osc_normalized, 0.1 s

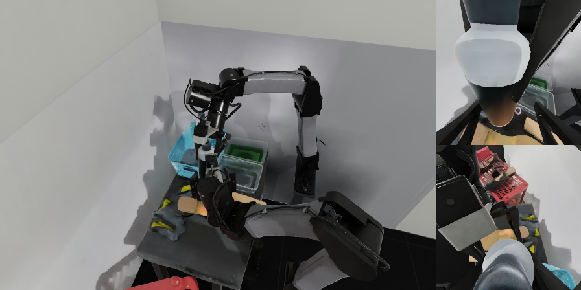R 339 13 258, 5 69 -72, 100 -9 -3, 47. L 322 18 204, 39 -90 -20, -91 -41 4, 87. Camera 156 517 821, 20 -70 -69, -96 -28 0

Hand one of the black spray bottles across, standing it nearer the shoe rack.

[0.000, 0.000, 0.000, 0.000, 0.000, 0.000, 0.90, 0.005, -0.019, -0.004, 0.000, 0.000, 0.000, -0.88]
